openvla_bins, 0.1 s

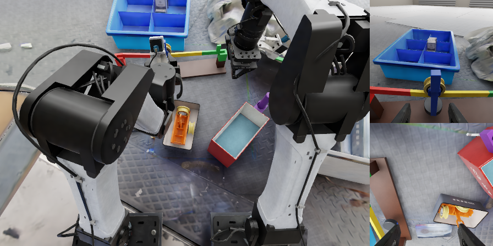R 140 -164 570, -9 40 91, 8 92 -39, 66. L -71 -198 599, -10 -83 55, 99 -10 3, 44. Camera 659, 0 -39 -92

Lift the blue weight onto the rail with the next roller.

128 128 128 128 128 128 178 128 127 130 127 128 128 119
